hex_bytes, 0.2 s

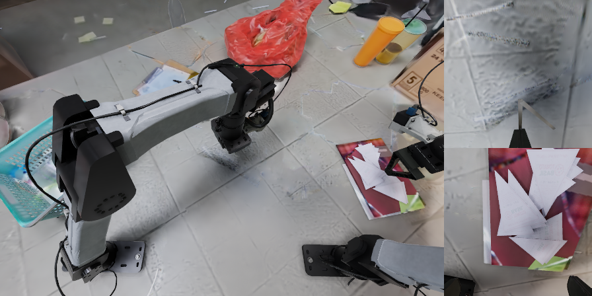R 462 427 153, 0 100 -1, 95 0 30, 92. L 22 476 232, -1 100 0, 47 0 -88, 2. Camera 558, 0 90 43, 100 0 0

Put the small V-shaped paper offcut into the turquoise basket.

80080080080080080000277B7CC7C6802807803FFF
